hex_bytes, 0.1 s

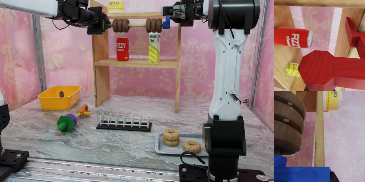R 136 -67 977, -64 0 77, -1 -100 0, 29. L -119 -24 993, 48 16 86, 4 -99 16, 13. Camera 358, 0 25 97, 100 0 0

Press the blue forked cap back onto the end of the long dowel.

7F0801804800800800CF180C804810800800800FFF
